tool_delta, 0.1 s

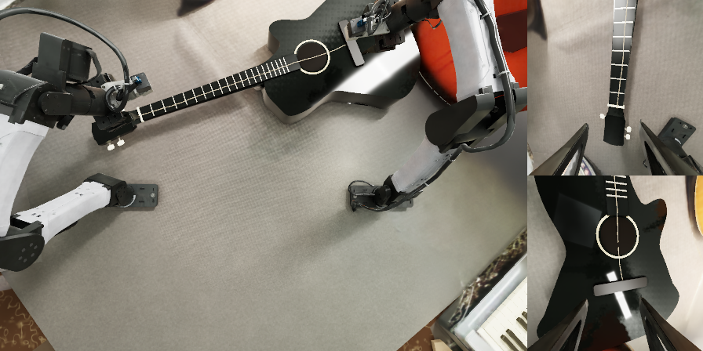R 287 625 410, -35 93 13, -27 -24 93, 64. L -304 626 224, 19 94 28, 41 18 -89, 64. Camera 825, 4 100 8, 100 -4 0

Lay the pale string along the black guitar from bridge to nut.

R508502500499507501501 L506499494501505500501
